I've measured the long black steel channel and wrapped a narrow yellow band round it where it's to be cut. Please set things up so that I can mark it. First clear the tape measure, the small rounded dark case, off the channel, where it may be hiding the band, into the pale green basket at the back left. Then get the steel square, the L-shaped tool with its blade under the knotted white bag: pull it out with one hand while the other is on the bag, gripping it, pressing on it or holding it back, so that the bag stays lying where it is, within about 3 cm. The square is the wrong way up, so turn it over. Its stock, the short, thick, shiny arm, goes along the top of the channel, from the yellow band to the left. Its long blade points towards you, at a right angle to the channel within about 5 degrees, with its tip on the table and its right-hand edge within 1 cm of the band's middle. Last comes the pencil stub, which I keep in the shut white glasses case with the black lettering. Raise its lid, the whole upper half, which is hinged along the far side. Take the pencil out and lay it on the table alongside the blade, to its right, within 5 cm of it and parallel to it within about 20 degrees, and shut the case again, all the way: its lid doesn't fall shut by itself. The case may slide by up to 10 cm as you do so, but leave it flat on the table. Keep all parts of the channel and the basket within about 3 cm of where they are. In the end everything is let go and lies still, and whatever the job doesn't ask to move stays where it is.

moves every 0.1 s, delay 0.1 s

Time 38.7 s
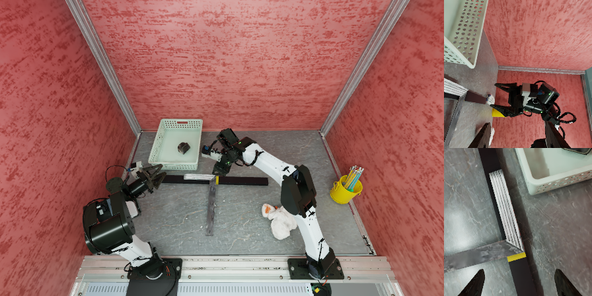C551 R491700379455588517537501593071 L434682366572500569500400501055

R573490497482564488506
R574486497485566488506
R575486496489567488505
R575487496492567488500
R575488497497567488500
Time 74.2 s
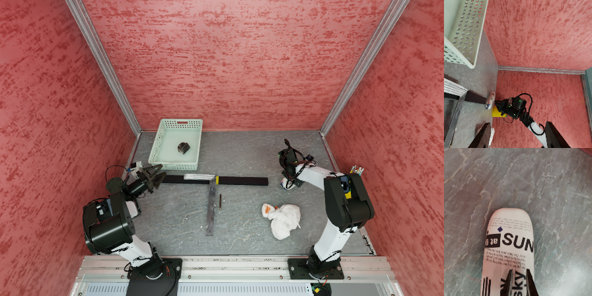C551 R588714375546580538565499424027 L434682366572500569500400501055

R466440490502487500521
R486467490499494498513
R497484492497498498500
R502486497
R501484501
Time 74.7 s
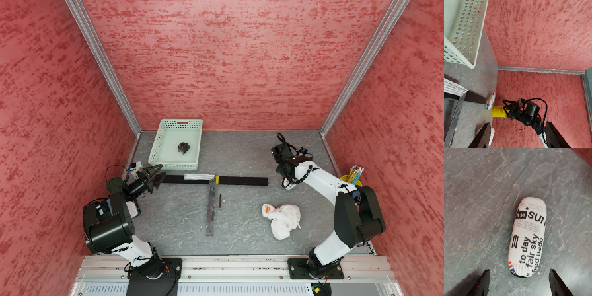C551 R577700372539581544575500434059 L434682366572500569500400501055

R501484504503500499500
R501483504504500499500
R501485504504500499500
R501488502503501499500
R502491501
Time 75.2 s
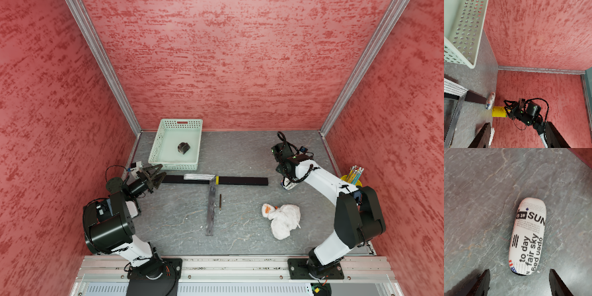C551 R577698372539581545575500434059 L434682366572500569500400501055

R502494501
R502498500
hold
hold
hold
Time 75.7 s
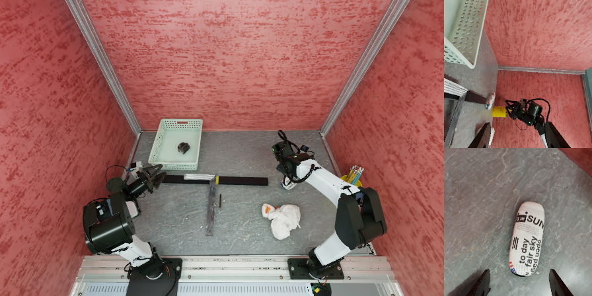C551 R578696373540579545575500434059 L434682366572500569500400501055

hold
hold
hold
hold
hold
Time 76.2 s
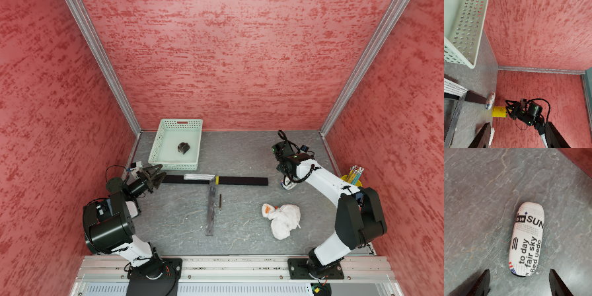C551 R578696373540579546575500434059 L434682366572500569500400501055

hold
hold
hold
hold
hold
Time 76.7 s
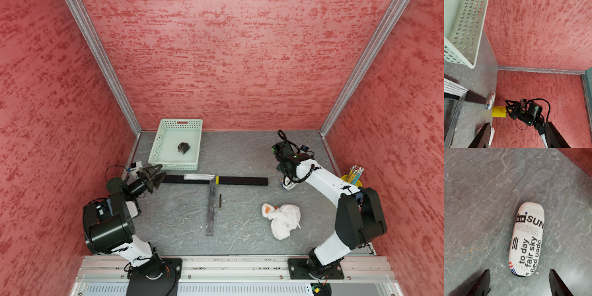C551 R578696373540579546575500434059 L434682366572500569500400501055

hold
hold
hold
hold
hold
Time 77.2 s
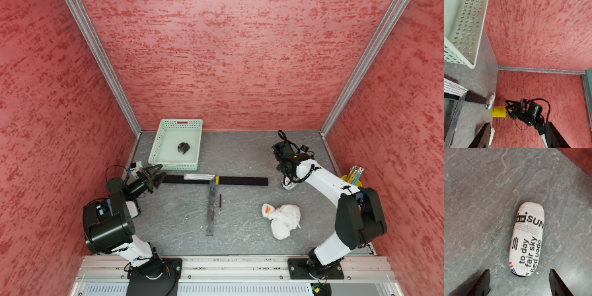C551 R578696373540579546575500434059 L434682366572500569500400501055

done
